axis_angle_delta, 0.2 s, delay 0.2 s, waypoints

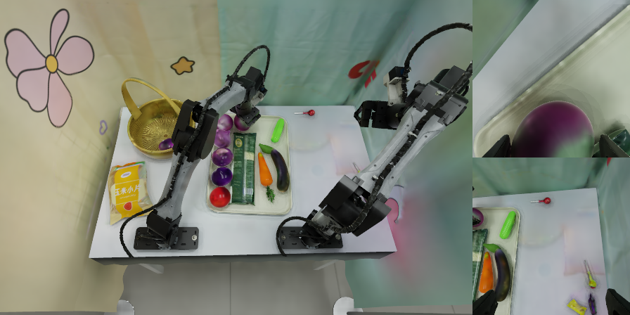R 251 -358 332, 61 7 -79, 0 -100 -9, 93. L 457 -28 55, 26 -9 -96, -68 -72 -12, 75. Camera -199 30 902, 49 -2 -87, -1 -100 2

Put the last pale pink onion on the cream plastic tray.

right position: 0.0 0.0 0.1; rotation: -0.84 0.05 0.54 0.4; gripper: 9.3
left position: -9.9 8.1 9.0; rotation: -0.52 -0.41 0.75 20.3; gripper: 8.3
